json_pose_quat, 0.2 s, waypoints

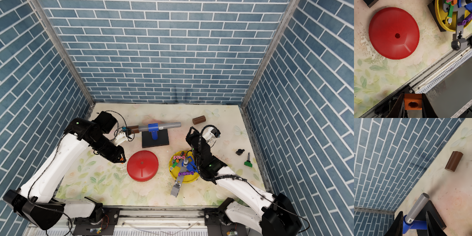R 337 -153 241, 97 8 -24, -16 -52 -84, 30. L 184 172 241, -4 -34 -94, -49 -81 31, 22. Camera -108 -59 899, 63 -1 -78, 0 -100 2
{"right": {"position": [0.337, -0.153, 0.241], "rotation": [0.329, -0.698, 0.362, -0.522], "gripper": 0.030}, "left": {"position": [0.184, 0.172, 0.241], "rotation": [0.171, 0.952, -0.253, 0.024], "gripper": 0.022}}

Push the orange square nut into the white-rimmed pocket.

{"right": {"position": [0.316, -0.103, 0.244], "rotation": [0.334, -0.682, 0.369, -0.536]}, "left": {"position": [0.209, 0.150, 0.245], "rotation": [0.202, 0.966, -0.162, 0.002], "gripper": 0.000}}
